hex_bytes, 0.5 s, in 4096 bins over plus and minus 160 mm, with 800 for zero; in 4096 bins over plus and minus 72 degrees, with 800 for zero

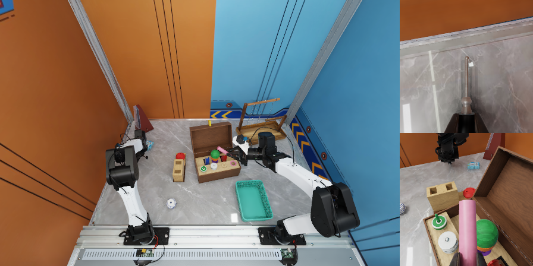R 140 682 451, -89 35 28, 31 3 95, 16. L -425 853 519, -61 79 9, 19 4 98, 16. Camera 879, -1 76 65, 100 1 0

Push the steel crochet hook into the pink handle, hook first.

800800800800800800FFF6668854056C1799B85FF5
